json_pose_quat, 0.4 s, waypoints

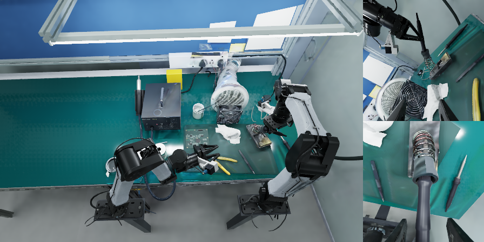R 279 -375 176, -2 -12 -99, 40 -91 10, 49. L 200 -114 140, 35 -94 1, -53 -20 -83, 40. Camera -174 37 943, 56 0 -83, -3 -100 -1
{"right": {"position": [0.279, -0.375, 0.176], "rotation": [0.057, 0.977, 0.205, -0.022], "gripper": 0.049}, "left": {"position": [0.200, -0.114, 0.140], "rotation": [0.085, 0.325, -0.625, 0.705], "gripper": 0.040}}

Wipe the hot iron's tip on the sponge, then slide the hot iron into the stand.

{"right": {"position": [0.280, -0.370, 0.231], "rotation": [0.093, 0.972, 0.206, 0.070], "gripper": 0.050}, "left": {"position": [0.200, -0.114, 0.139], "rotation": [0.084, 0.326, -0.626, 0.704]}}
